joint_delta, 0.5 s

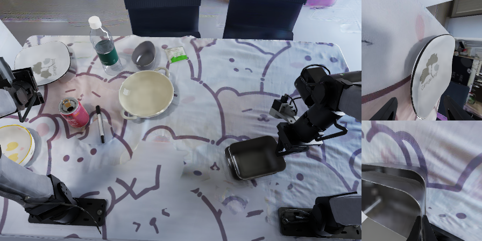R joints 12 80 51 -69 -20 -5, 165 -231 77, -21 31 -93, 22 -91 -35, 3. L joints 29 91 41 11 5 -82, 367 516 69, 71 28 -65, 63 18 76, 65. Camera -85 6 720, 46 4 -89, 5 -100 -2

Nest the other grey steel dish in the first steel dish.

R505493508504481500497 L500500497500497501501
